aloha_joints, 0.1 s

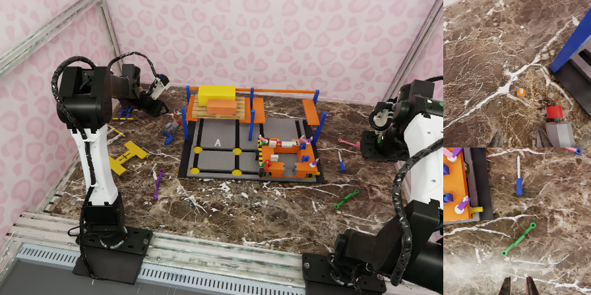R joints -14 61 65 -69 -5 -13, 233 -348 213, 41 -2 -91, -1 -100 2, 13. L joints 10 112 76 -16 28 33, 490 307 77, 57 -36 -74, -53 -85 1, 30. Camera -278 -32 746, 67 10 -74, 15 -99 0
[0.176, 1.958, 1.319, -0.282, 0.485, 0.570, 0.31, -0.240, 1.065, 1.141, -1.200, -0.094, -0.225, 0.14]

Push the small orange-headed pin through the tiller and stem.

[0.172, 1.965, 1.338, -0.258, 0.517, 0.589, 0.30, -0.237, 1.074, 1.122, -1.158, -0.110, -0.222, 0.12]
